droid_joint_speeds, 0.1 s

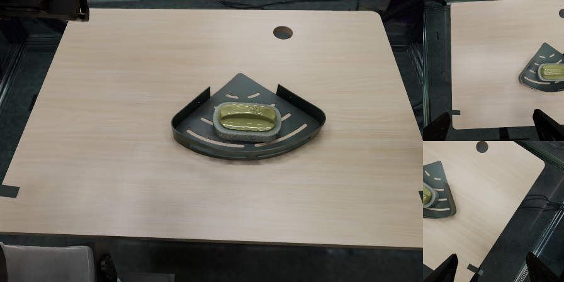R joints 11 99 106 -74 -10 -21, 378 -209 252, 36 25 -90, 56 -83 -1, 79. L joints 12 77 99 -83 5 12, 278 353 308, 48 1 -88, -2 -100 -2, 95. Camera -47 131 555, 52 4 -85, 5 -100 -2

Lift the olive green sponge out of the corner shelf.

[0.17, 0.15, 0.04, 0.08, -0.05, -0.10, 0.18, 0.00, 0.00, 0.00, 0.00, 0.00, 0.00, 0.00]
